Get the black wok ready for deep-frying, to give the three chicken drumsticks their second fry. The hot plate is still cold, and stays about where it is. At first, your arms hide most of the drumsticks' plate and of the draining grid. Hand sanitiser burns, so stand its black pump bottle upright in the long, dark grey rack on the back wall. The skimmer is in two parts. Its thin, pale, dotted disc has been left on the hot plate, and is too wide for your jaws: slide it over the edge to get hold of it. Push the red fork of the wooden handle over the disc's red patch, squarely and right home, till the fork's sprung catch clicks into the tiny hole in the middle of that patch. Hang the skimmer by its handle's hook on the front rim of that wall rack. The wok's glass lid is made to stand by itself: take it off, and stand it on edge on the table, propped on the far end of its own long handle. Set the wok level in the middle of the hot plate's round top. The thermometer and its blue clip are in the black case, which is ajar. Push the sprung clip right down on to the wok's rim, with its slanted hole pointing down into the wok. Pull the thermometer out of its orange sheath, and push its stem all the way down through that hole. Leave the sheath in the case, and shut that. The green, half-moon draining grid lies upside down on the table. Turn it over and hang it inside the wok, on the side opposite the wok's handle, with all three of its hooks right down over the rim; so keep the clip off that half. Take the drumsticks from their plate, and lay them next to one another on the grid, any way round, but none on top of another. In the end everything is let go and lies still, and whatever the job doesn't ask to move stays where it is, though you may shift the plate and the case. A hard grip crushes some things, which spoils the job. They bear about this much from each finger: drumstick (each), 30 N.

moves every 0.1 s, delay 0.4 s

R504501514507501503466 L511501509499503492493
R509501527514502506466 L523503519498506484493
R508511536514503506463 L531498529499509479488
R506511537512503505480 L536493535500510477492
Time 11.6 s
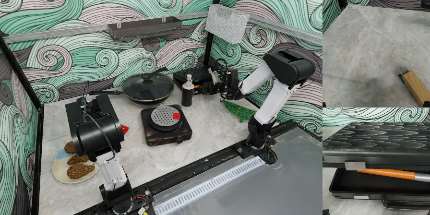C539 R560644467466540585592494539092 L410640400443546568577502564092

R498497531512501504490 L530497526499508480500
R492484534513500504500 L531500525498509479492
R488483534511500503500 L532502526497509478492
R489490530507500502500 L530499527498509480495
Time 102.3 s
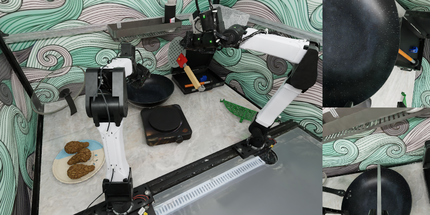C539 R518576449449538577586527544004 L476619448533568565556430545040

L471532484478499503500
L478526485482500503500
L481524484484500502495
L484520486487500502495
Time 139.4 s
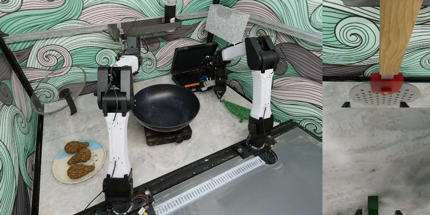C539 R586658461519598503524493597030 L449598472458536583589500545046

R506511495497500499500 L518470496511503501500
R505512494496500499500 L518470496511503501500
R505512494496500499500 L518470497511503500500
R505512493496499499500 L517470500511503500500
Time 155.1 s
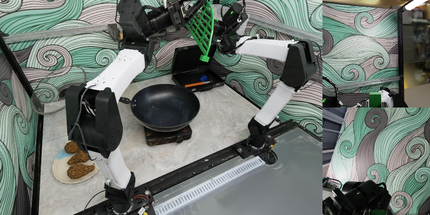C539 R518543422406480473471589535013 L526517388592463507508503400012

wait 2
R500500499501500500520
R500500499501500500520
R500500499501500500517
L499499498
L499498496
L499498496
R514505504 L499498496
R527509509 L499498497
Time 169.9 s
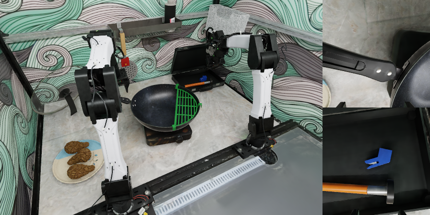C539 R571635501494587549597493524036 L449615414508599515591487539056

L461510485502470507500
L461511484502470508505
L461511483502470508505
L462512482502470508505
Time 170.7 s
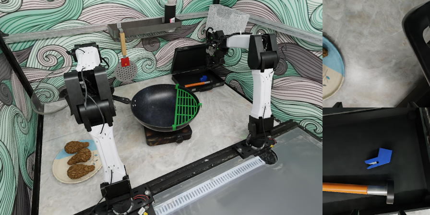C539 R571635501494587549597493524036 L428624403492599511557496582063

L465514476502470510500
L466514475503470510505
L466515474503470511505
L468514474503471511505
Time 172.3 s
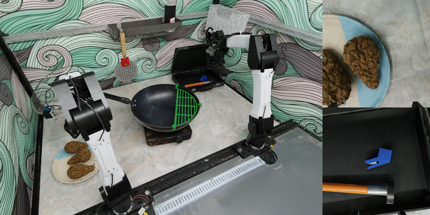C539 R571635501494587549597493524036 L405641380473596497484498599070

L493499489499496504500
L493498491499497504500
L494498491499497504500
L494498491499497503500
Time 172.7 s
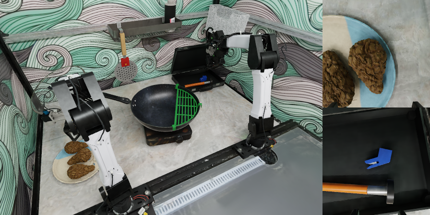C539 R571635501494587549597493524036 L404642378472596495479499598070

L495498491498497503500
L495498492498497503500
L497499495
L499500497
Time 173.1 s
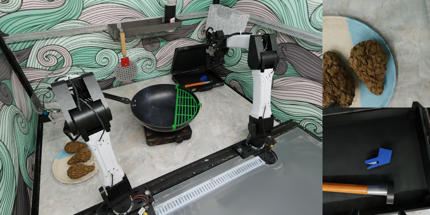C539 R571635501494587549597493524036 L404642378472596495478498598070

hold
hold
hold
hold
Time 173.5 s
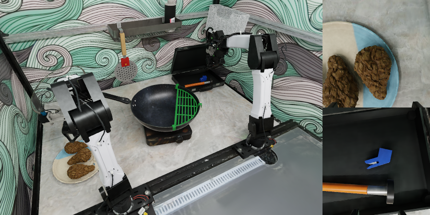C539 R571635501494587549597493524036 L402642376469595493476499597070

L494514501502497500500
L487526502504494500500
L484532504505492501500
L484534506504495500500
L487533508
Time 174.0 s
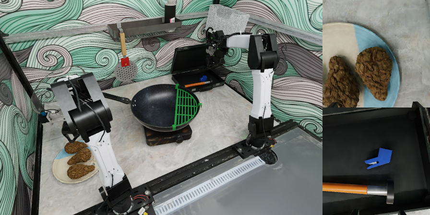C539 R571635501494587549597493524036 L402642375469595493475499597070

L490530506
L494526505501501498500
L496523504
L498521503499502497500
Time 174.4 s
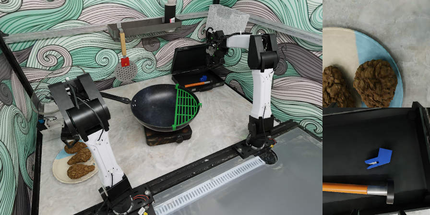C539 R571635501494587549597493524036 L398650373468594493468496595070

L500520502499502497500
L500520502498502496500
L501519501498502496500
L501520500498502496500
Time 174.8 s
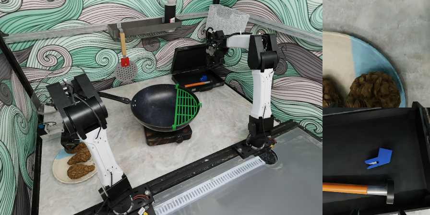C539 R571635501494587549597493524036 L396655373467594493467495594070

L501517500499503497500
L502514501499503497500
L502512502499503497500
L501510504499502497500
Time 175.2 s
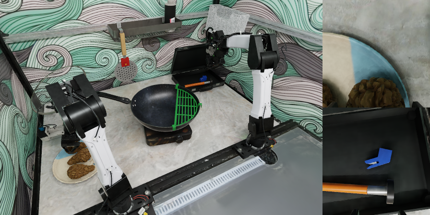C539 R571635501494587549597493524036 L395657373468594492466496594070

L502510503499502497500
L502510503499502497500
L501508503500502497500
L501504503
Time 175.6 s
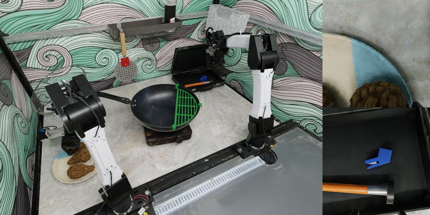C539 R571635501494587549597493524036 L395658372468594492467497594070

L500501503
L499500502
hold
hold
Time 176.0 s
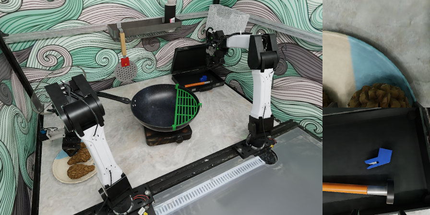C539 R571635501494587549597493524036 L396661372470595491468499595070

hold
L499498501
L499498501
hold
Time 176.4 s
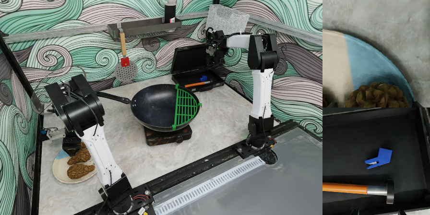C539 R571635501494587549597493524036 L396661373471595492468499595070

hold
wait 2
L500500499499500500495
L500500499499500500495
L500500499499500500495
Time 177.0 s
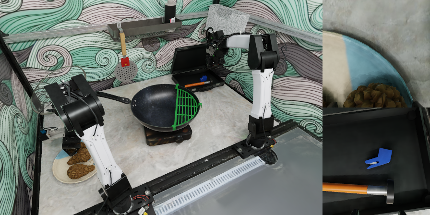C539 R571635501494587549597493524036 L396661373471595492468498595070

L501501499499500500495
L501501499499500500495
L501500499499500500495
L501500499500500500495
L500500499500500501495
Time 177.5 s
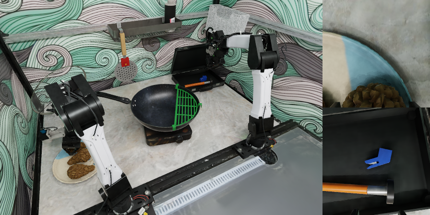C539 R571635501494587549597493524036 L396661373471595492468498595064

L500500500500500501495
L500500500500500501495
L500500500500500501495
L500500499500500501495
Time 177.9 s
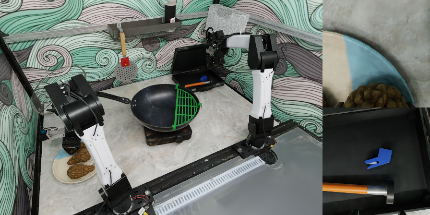C539 R571635501494587549597493524036 L396661373471595492468499595057

L499500499500500501508
hold
hold
hold
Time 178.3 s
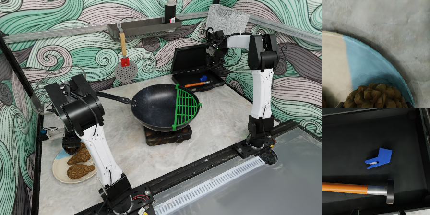C539 R571635501494587549597493524036 L396661373471595492468499595055

hold
hold
L504480495498500499500
L508461491495500497500
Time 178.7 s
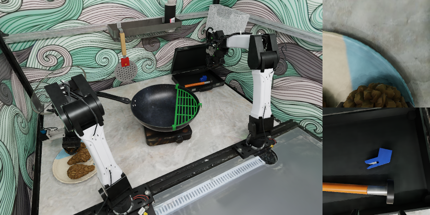C539 R571635501494587549597493524036 L396661373471595492468499595055

L508447500496508497500
L507440513499516497500
L511451521500523496500
L517466523498528494500
L522478521497529492500
L523481521497530491500
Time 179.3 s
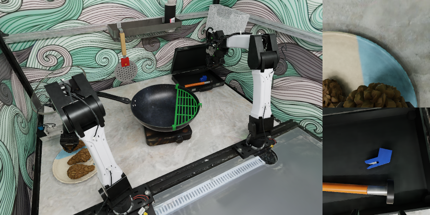C539 R571635501494587549597493524036 L396653372472595489470502595055

L522480523498530492500
L522480524499530492500
L524481524499530492500
L525482522499530492500
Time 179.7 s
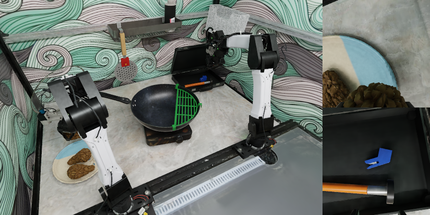C539 R571635501494587549597493524036 L399644379472596494494505600055

L526483521499530492500
L527484521499530492500
L528484520499530492500
L529484520499530493500
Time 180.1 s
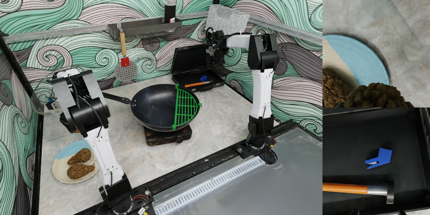C539 R571635501494587549597493524036 L405638387475597499525507597055

L530484519499530493500
L531485518499530492500
L532485517499530492500
L533486516499530492500
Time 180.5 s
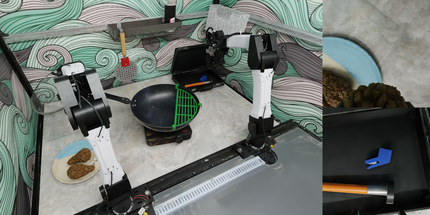C539 R571635501494587549597493524036 L411634393480598503550508586055

L535487515499531492500
L536488515499531492500
L537488514500530493500
L537488513500530493500
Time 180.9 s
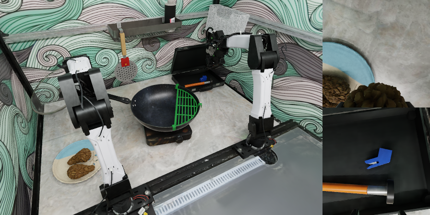C539 R571635501494587549597493524036 L419630398484599506572507569055

L538488512500530493500
L538485512501530493500
L539485511501530493500
L540486509501530492500
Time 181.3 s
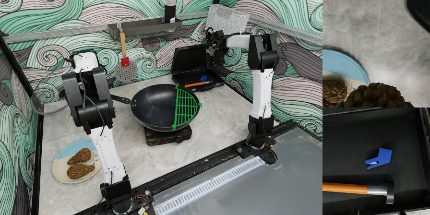C539 R571635501494587549597493524036 L428627401488599508587506549055

L542487508500530492500
L542488507501530492500
L543488506501530493500
L544489505501530492500
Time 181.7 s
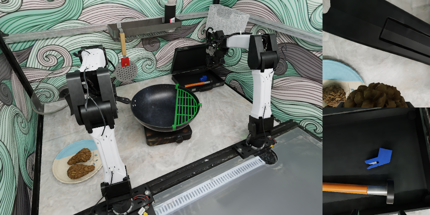C539 R571635501494587549597493524036 L438624404493599509597505523055

L544488504501529492500
L544487504502529492500
L545488503502529492500
L546489501501530492500
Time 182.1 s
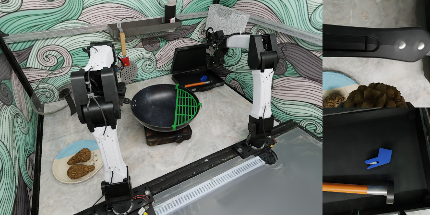C539 R571635501494587549597493524036 L451622406499600509600502491055

L547489500501530492500
L547489500501530491500
L547491498501529491500
L548492497501529491500
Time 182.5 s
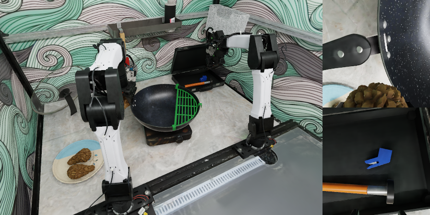C539 R571635501494587549597493524036 L461620406503600509595500467055

L548492496501529491500
L549491496501529491500
L549491495501529491500
L549492493501529490500
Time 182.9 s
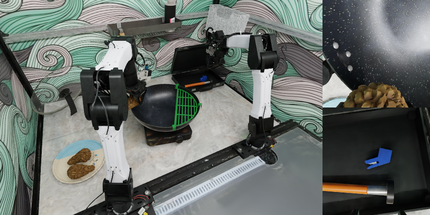C539 R571635501494587549597493524036 L474618405508599508582498442055

L549493491501530490500
L549492490501529490500
L549492490501529490500
L549492489501529490500
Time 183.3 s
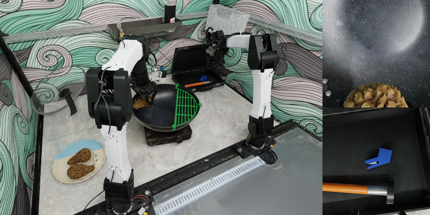C539 R571635501494587549597493524036 L488617403513599506560497420055

L548492488500529490500
L548493486500530490500
L548493485500530489500
L548493483500530489500
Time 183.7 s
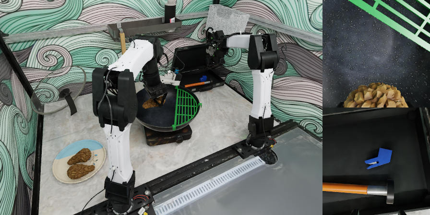C539 R571635501494587549597493524036 L501616399517598504535497406055

L548492482500529489500
L548493482500528489500
L541502487500522489500
L533509493500515490500
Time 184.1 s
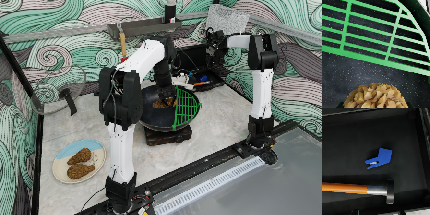C539 R571635501494587549597493524036 L513615395521598500508498400055

L526514498501510490500
L522510500500507491500
L519506498500505491500
L516501496499504491500
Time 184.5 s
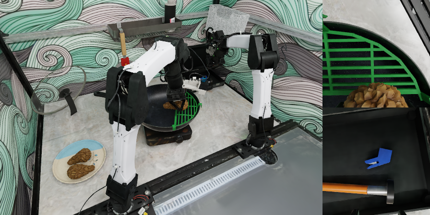C539 R571635501494587549597493524036 L522616391524597497485501401055

L513503493497504493500
L512501492497503493500
L512499492498503493500
L512501491497503493500
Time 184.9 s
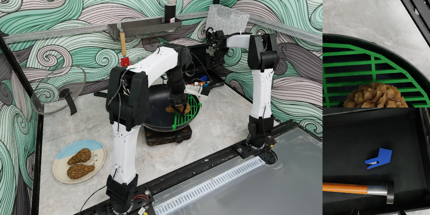C539 R571635501494587549597493524036 L524622391524597497483501402055

L511500491497503493500
L511498490497503493500
L511498491497503493500
L511498491496503493500
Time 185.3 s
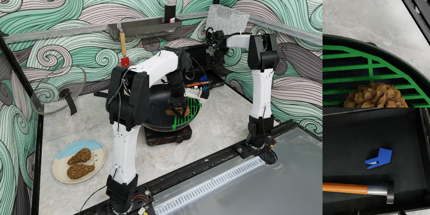C539 R571635501494587549597493524036 L524625391524597496482500402055

L511498491496503494500
L511498490496503494500
L511498491496503494500
L511498491496502494500
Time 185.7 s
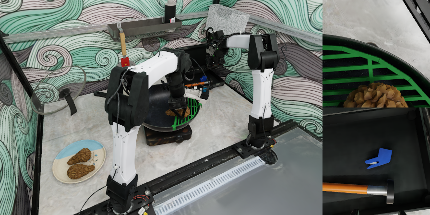C539 R571635501494587549597493524036 L524625391524597497482501402055

L510498491496502494500
L508498493497501496500
L506498494497501497500
L503499496
L502499497
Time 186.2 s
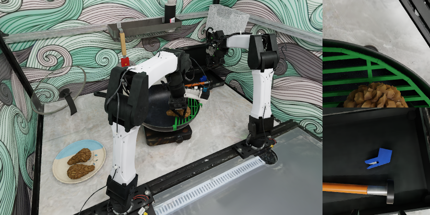C539 R571635501494587549597493524036 L525625390526596496481501402055

hold
L497500501
L496500503
L496500504
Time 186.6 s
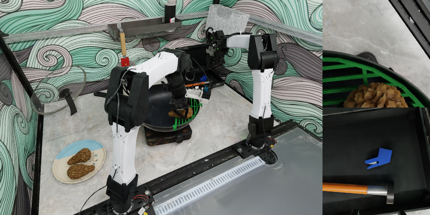C539 R571635501494587549597493524036 L527624389530595493480499402055

L496500504
L496500505
L497500504
L498500504
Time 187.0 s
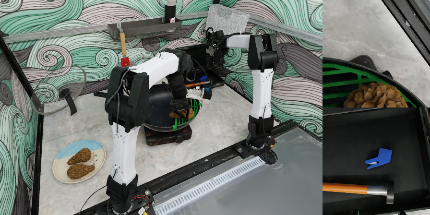C539 R571635501494587549597493524036 L528624387531595491479498402055

L498500504
L498500503
L499500503
L499500503
L500500503
L500499502
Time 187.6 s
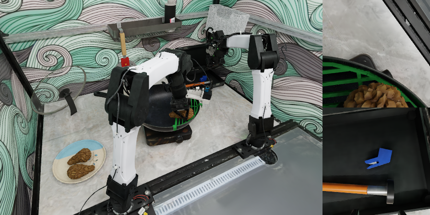C539 R571635501494587549597493524036 L527624387530595491479498402055

L500499502501500500514
L500499502501500500511
L501500501501500500505
hold
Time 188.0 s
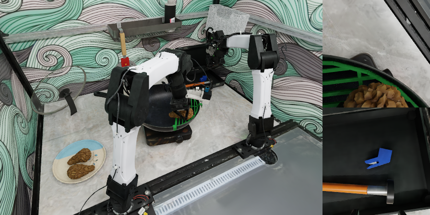C539 R571635501494587549597493524036 L527624388529595492479498402055

hold
hold
hold
L490479500499498500500
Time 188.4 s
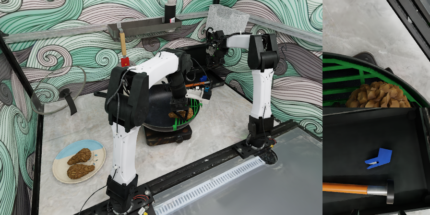C539 R571635501494587549597493524036 L527624388529595493479499402066

L479457501498497501500
L469460502497489503500
L462478497494482506500
L456503488489477509500
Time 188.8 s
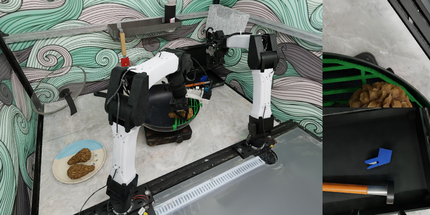C539 R571635501494587549597493524036 L527624388529595493479499402066

L455507486489475509500
L455502488493473508500
L455498490496472508500
L456498490497472508500
